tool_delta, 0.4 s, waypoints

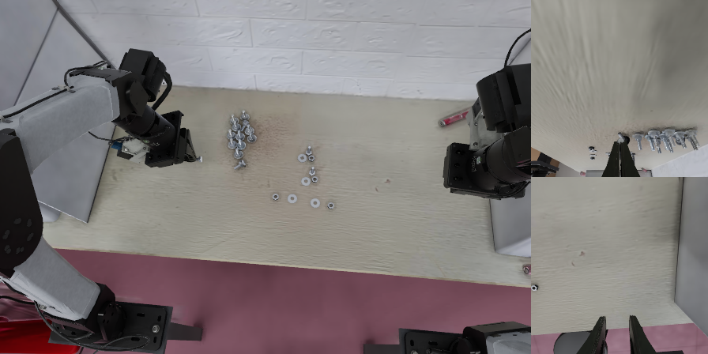R 293 555 241, 4 97 24, 98 0 -18, 23. L -177 650 342, 36 93 1, 2 -1 100, 3. Camera 703, -4 91 41, 100 4 0

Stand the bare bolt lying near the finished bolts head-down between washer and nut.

R499501498500501502499 L449492483476507566497
